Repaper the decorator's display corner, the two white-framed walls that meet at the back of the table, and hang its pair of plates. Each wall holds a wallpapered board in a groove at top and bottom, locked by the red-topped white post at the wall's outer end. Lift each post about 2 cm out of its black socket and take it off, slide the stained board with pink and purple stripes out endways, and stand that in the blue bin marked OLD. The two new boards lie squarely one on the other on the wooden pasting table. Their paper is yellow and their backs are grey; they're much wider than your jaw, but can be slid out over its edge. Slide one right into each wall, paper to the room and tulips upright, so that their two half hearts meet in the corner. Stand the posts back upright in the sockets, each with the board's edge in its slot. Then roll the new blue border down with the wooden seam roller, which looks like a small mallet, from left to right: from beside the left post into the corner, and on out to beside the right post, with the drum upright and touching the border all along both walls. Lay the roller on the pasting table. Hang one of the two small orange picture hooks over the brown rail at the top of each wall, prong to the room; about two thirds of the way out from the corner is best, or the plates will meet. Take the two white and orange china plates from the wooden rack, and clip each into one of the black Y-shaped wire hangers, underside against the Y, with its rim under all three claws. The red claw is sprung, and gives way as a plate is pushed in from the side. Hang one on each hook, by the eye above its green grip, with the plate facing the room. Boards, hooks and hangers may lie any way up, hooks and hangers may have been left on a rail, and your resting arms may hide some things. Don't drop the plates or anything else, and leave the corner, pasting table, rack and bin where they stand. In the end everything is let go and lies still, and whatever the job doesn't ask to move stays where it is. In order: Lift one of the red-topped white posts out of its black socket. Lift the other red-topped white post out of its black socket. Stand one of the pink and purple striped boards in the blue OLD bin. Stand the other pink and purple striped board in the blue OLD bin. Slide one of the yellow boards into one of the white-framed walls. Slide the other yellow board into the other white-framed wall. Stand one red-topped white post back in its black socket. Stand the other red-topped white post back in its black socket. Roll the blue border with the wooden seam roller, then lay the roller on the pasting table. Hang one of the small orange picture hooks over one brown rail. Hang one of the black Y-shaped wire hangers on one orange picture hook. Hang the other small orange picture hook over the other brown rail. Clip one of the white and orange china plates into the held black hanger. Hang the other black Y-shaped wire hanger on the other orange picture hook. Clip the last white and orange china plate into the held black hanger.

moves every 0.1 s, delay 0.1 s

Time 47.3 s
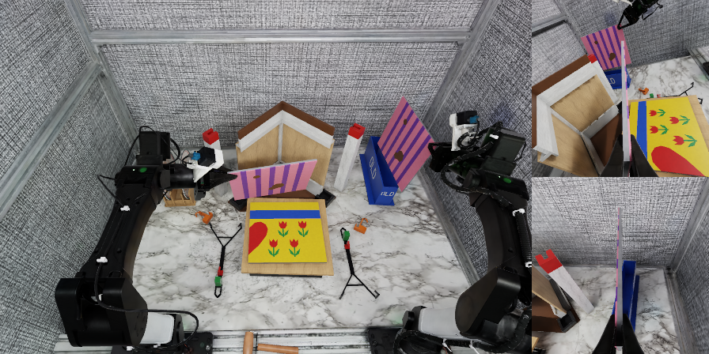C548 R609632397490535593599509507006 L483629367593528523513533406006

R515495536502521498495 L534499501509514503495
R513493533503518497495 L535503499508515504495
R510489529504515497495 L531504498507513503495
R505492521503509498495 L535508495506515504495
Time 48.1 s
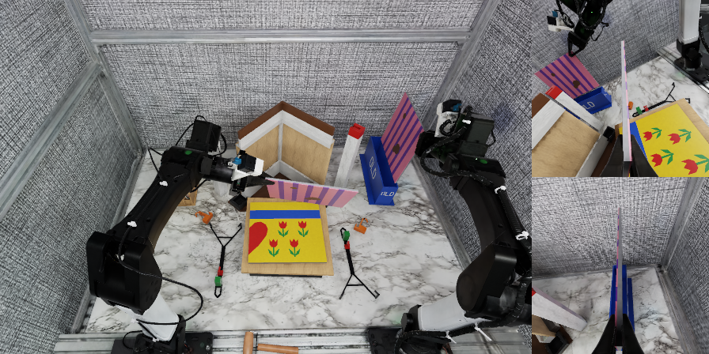C548 R608634408503539592599509493006 L504633364595531496483542411006

R503496509503503498495 L526508497505511503495
R503496510503503498495 L523509497504510503495
R503496510503503498495 L514506497502506503495
R503496510503503498495 L511502500503505502495
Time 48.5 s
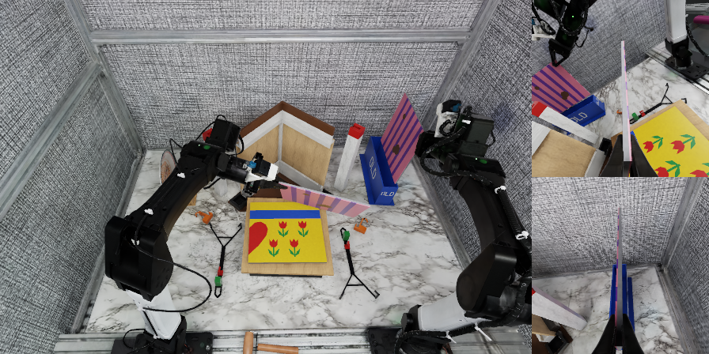C548 R608635408503540592599509493006 L513636362593533485470545416006

R503494509503503499495 L511500502504504502495
R504492506504503499495 L513499502504504501495
R504491504504502499495 L513501501503504502495
R503494502503502499495 L512501502502503502495
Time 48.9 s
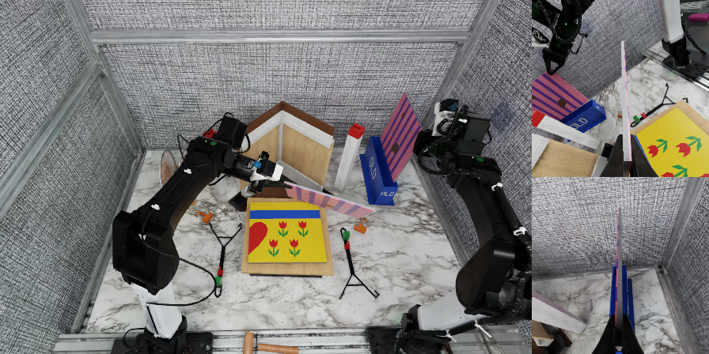C548 R608635410504539592599509492006 L516636362592534482467548419006

R501497500 L511500503503503502495
L511501503503502502495
L509502502502502502495
L506503502
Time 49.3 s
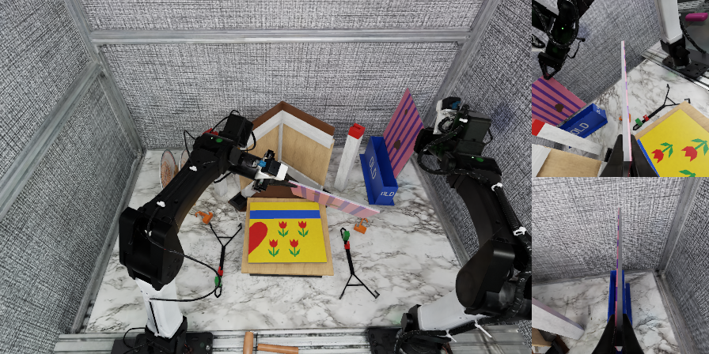C548 R609633411506537593599508490006 L519635362592534479464550421006

L504503503
L503503502
L503503502
L503503502
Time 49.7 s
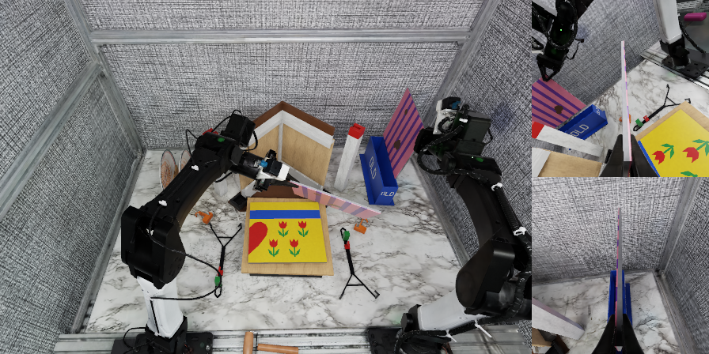C548 R609633411506537593599508490006 L520635363592534479463550422006

L503503502
L502502501
hold
hold
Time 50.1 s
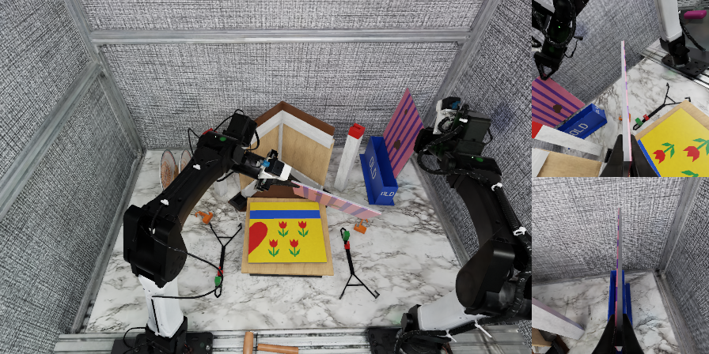C548 R609633411506537593599508490006 L520636363591535479463550422006

hold
hold
R499504498501499500495
R499507498502498500495
R500514498504498499495
